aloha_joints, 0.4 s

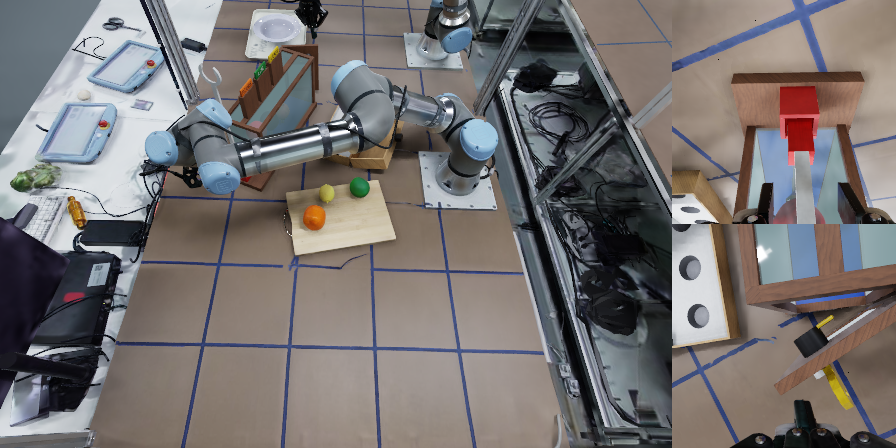R joints 101 -75 85 -95 -79 -52, 528 -86 245, -14 17 -98, 87 -45 -20, 0. L joints -67 -149 -26 -123 64 -37, 765 429 159, -23 -57 -79, 93 -37 0, 46. Camera 457 1128 1017, -2 -49 -87, -100 -2 4
[-1.169, -2.603, -0.461, -2.145, 1.125, -0.651, 0.52, 1.758, -1.308, 1.484, -1.666, -1.381, -0.905, 0.00]

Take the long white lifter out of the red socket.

[-1.169, -2.603, -0.461, -2.145, 1.125, -0.651, 0.53, 1.941, -1.273, 1.435, -1.752, -1.585, -0.823, 0.00]
